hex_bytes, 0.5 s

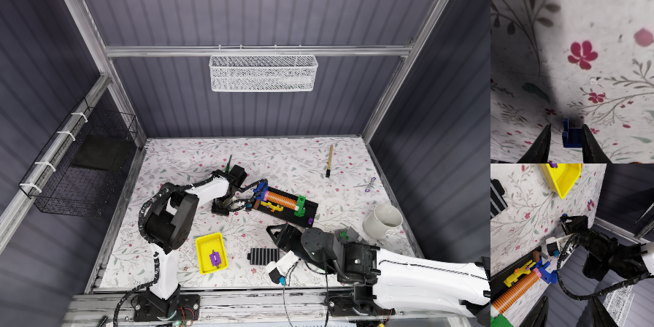R 87 680 287, -65 47 59, -56 -83 4, 44. L -105 851 462, -24 95 18, -11 16 -98, 32. Camera 872, 0 78 63, 100 0 0

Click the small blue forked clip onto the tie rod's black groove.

7F77D490D81B7EA7F5BEC79583364B77181D750FFF
